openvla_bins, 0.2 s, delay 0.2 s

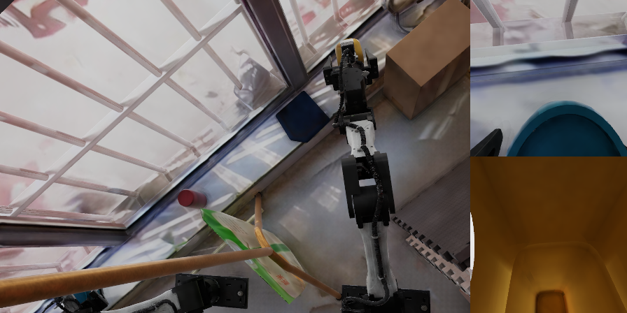R 311 -275 1303, 3 -82 57, 96 -14 -26, 93. L -469 448 1514, -8 -37 92, 80 -57 -16, 93. Camera 1429, -28 -17 -95

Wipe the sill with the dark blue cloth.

131 154 116 121 128 126 235 141 119 92 132 126 138 254
